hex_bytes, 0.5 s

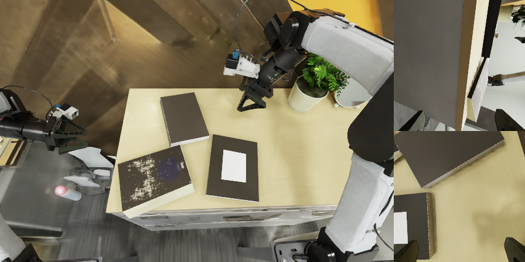R 154 433 385, -45 89 -1, 21 11 97, 92. L -333 534 287, 93 37 3, 37 -93 9, 76. Camera 558, 3 85 52, 100 -4 0

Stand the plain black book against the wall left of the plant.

8B088CA6691682654E0008087A78297BF8117EA2F3
